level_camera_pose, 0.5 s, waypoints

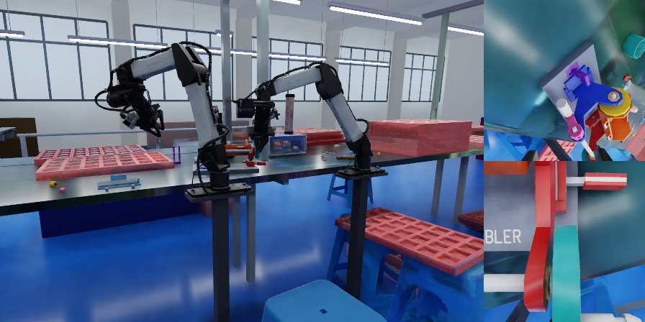R 67 179 1218, -7 93 37, 99 1 16, 10. L -314 98 1159, 34 77 54, 16 -61 77, 35. Camera 288, 0 18 98, 100 0 0
R517545555493593537599501516010 L422525540534577554516439577035

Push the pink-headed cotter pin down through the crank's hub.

R518545554494595532599500516000 L408526531526580555537440571036
